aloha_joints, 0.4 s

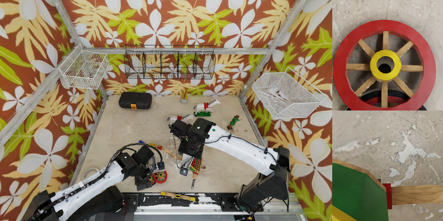R joints 55 99 91 -81 -3 -104, 177 -42 160, -3 5 -100, 36 93 3, 5. L joints -44 60 35 -53 9 34, 114 159 57, 2 -25 -97, -98 -19 3, 92. Camera -50 65 799, 63 0 -78, 0 -100 0
[-0.764, 1.050, 0.607, -0.926, 0.160, 0.596, 0.98, 0.954, 1.719, 1.595, -1.415, -0.049, -1.813, 0.05]

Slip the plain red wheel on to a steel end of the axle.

[-0.767, 1.058, 0.610, -0.905, 0.163, 0.609, 0.98, 0.956, 1.722, 1.598, -1.409, -0.048, -1.810, 0.00]
